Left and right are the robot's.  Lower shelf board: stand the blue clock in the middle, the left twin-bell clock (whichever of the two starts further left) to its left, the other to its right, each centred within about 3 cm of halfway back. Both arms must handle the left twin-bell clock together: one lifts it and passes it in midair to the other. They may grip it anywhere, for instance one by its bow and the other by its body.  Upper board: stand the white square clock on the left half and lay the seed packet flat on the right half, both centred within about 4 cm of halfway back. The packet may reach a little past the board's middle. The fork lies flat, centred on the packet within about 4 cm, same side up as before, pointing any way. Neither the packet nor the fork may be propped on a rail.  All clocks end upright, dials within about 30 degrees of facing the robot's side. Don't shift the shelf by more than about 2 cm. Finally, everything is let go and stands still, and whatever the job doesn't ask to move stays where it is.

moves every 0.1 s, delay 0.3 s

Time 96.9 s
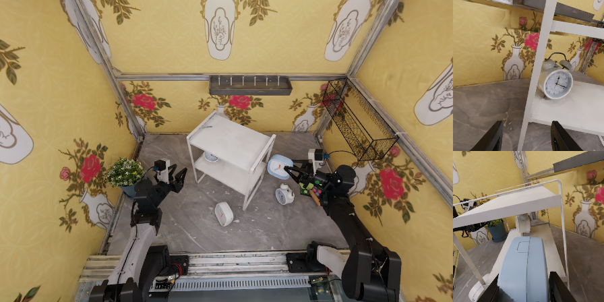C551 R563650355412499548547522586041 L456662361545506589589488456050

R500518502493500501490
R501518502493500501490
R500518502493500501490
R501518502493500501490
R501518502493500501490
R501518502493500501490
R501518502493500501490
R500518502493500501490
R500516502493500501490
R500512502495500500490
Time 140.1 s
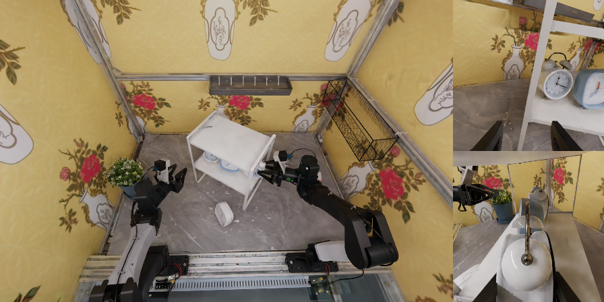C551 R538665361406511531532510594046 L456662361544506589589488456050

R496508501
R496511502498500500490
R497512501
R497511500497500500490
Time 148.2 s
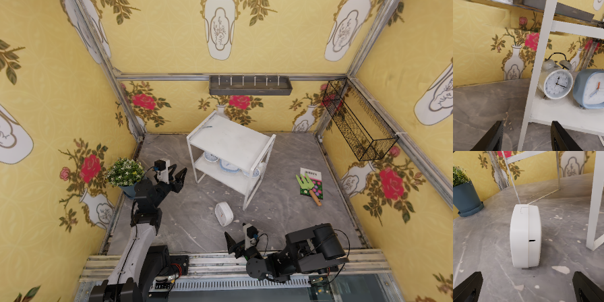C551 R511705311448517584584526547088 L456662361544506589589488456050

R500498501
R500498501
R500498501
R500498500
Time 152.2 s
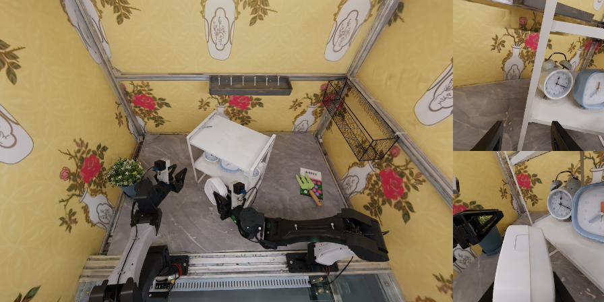C551 R494661334438511578576532556039 L456662361544506589589488456050

R479444509499479493490
R483445514499478493490
R484450518499477493490
R492459528499475494490
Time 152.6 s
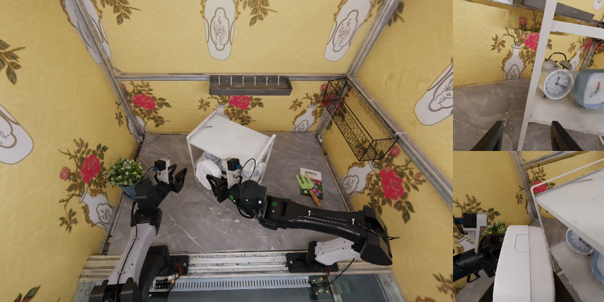C551 R489638339428513568568530566039 L456662361544506589589488456050

R497462533499474495490
R501476533500475496490
R500486527500475496490
R500493521500476497490
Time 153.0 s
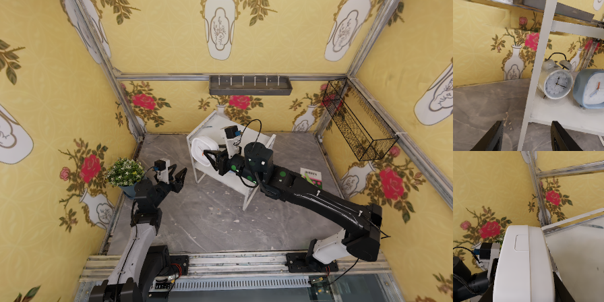C551 R488618351419515557558529576039 L456662361544506589589488456050

R497495511501479498490
R501493514502481500490
R503492515503482501490
R504490519504483502490
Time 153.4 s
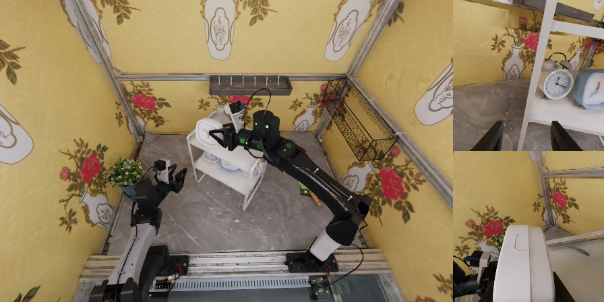C551 R491613367412518543547529583039 L456662361544506589589488456050

R506493519503485501490
R502495509503487501490
R500496504503488501490
R500496502503489501490
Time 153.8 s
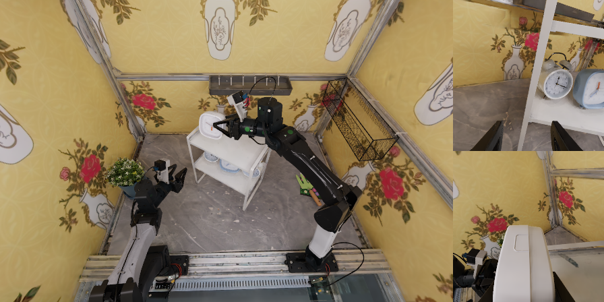C551 R494612376407519533537529588039 L456662361544506589589488456050

R501495505503491502490
R502496507503492502490
R501498506503493501490
R500497505503493501490
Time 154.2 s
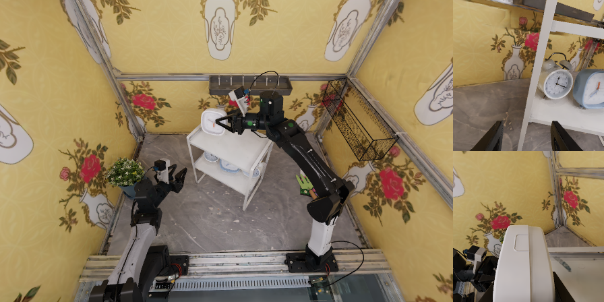C551 R496611379405518526531529591039 L456662361544506589589488456050

R501497504503493501490
R501497503503494501490
R500497500502496501490
R499497497502497501490
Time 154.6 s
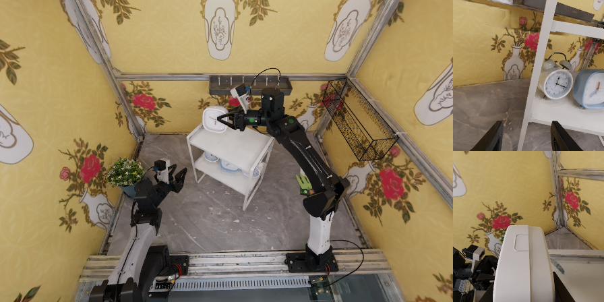C551 R497611383404518523527529592039 L456662361544506589589488456050

R498497496502497501490
R498497496502497501490
R498497496502497501490
R498496496502497501490
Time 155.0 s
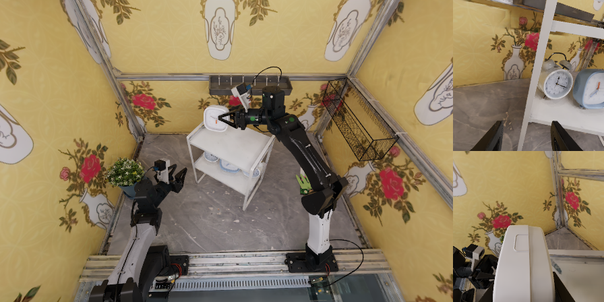C551 R498611384404518522527529592039 L456662361544506589589488456050

R498496496502497501490
R499496497502497502490
R498495497503497502490
R498496497503497502490
R498495496503497502490
R498495496503497502490
R498493496503497502490
R498492496504497502490
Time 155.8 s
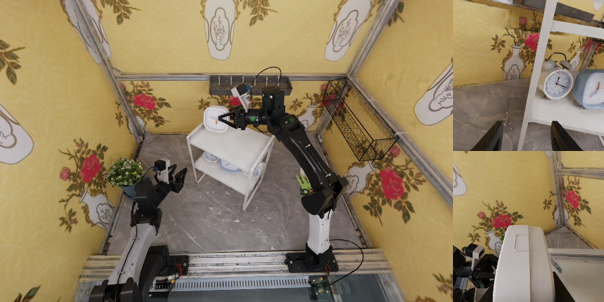C551 R498612384404519522527530592039 L456662361544506589589488456050

R499492496504497502490
R500490495508496503490
R501487493513494504490
R496499499512495503490
R492507504510496502490
R489512509508497502490
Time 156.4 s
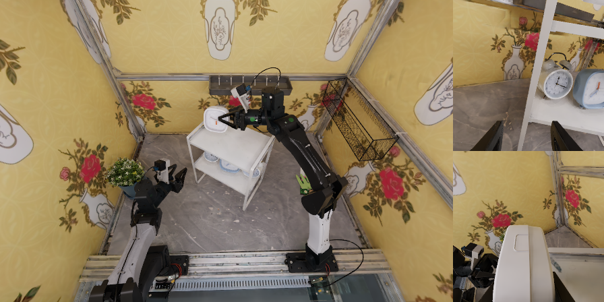C551 R497613384404519522526529592039 L456662361544506589589488456050

R490505506507498502490
R492503505507498503490
R493504504506499503490
R495502500506499503490
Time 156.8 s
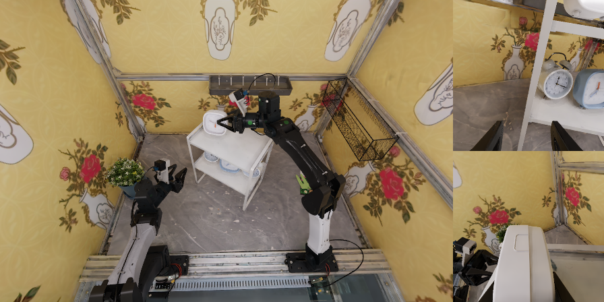C551 R496618386404519521525527593039 L456662361544506589589488456050

R498493495506499504490
R499494492505499503490
R499499493503499502490
R499503496501498501490
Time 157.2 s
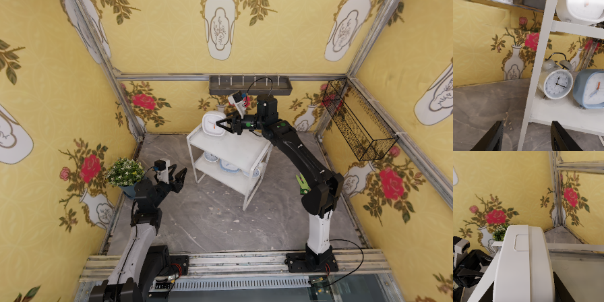C551 R495622388404518522526525593039 L456662361544506589589488456050

R497508498499498500490
R497508498499498499514
R497508498499498499510
R497508498499498499509
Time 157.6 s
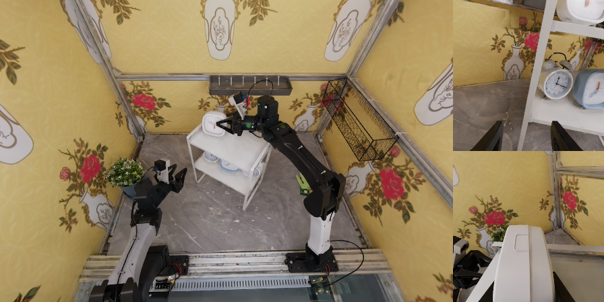C551 R495622387404516523526523594039 L456662361544506589589488456050

R497508498
R497508498
R497506498
R497500494
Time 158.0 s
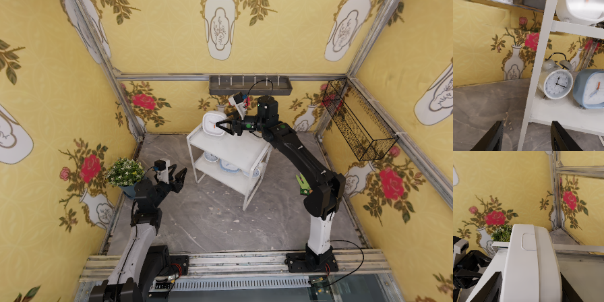C551 R495622387404516523526523594049 L456662361544506589589488456050

R498496490501499501500
R498496489
R499493489
R501486493504500502500
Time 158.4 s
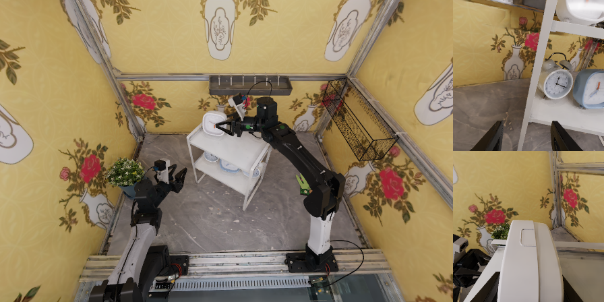C551 R495624387404517522526524594049 L456662361544506589589488456050

R502483496504499503500
R502485499504500503500
R502487501503499502500
R502488502503499502500
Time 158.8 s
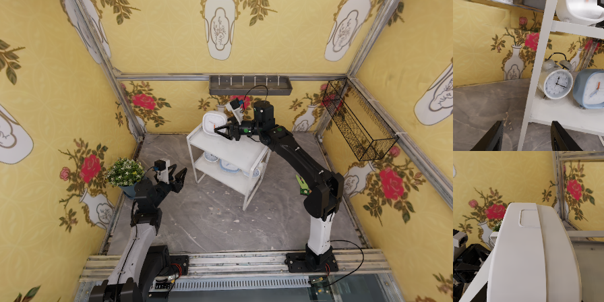C551 R493628386404520520525527593049 L456662361544506589589488456050

R502488502503499502500
R501491502502499502500
R501493503
R501493505
R501493505502499501500
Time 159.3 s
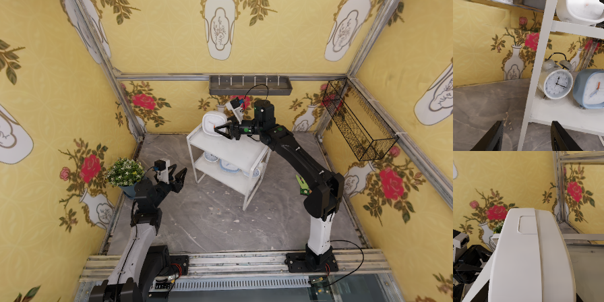C551 R493627385404519520525526593049 L456662361544506589589488456050

R502493506503499501500
R502495506
R503497506
R502497506501499501530
R502497505501499501530
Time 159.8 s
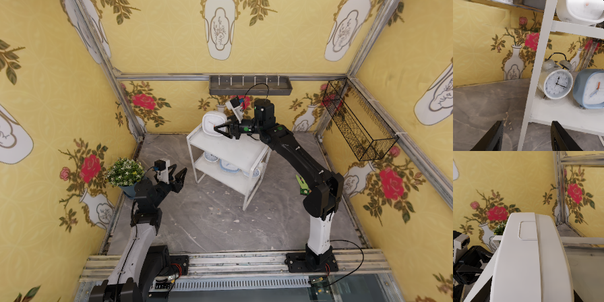C551 R493626386404519520524525594049 L456662361544506589589488456050

R501496504501499501515
R501496503
R502496504
R502496504
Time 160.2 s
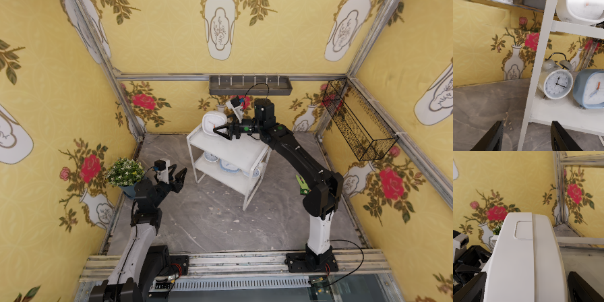C551 R493626386404519519524525594078 L456662361544506589589488456050

R502496504
R501496504
R501496504
R501496504
R501496504
R501496504
R502497503
R502498502
R502498502
R501498502
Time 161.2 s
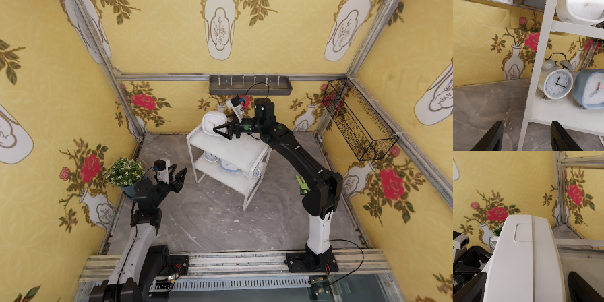C551 R493626387404518519523525594078 L456662361544506589589488456050

R501498502
R501498502
R501498502
R501498502
R501499502
R501499502
R501499502
R513491496
R524483490502500501500
R536477488
R543470483
R532470482503499502500
R533479483502500501500
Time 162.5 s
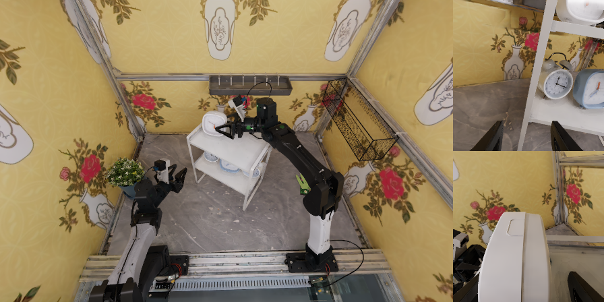C551 R497626388404519519524526594078 L456662361544506589589488456050

R535491486499501499500
R537497488498502498500
R543498492498504498472
R544498490499505498472
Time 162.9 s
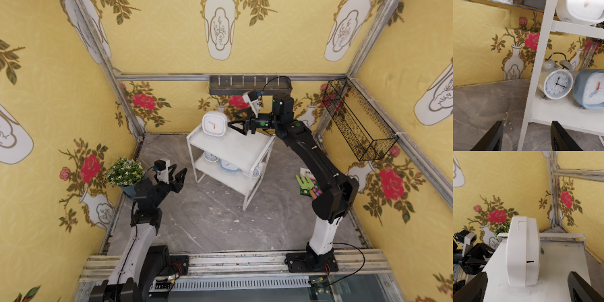C551 R509618386404517522525523594078 L456662361544506589589488456050

R545499488499505498486
R533497488500504498500
R533498488499504498500
R535501489499504498500
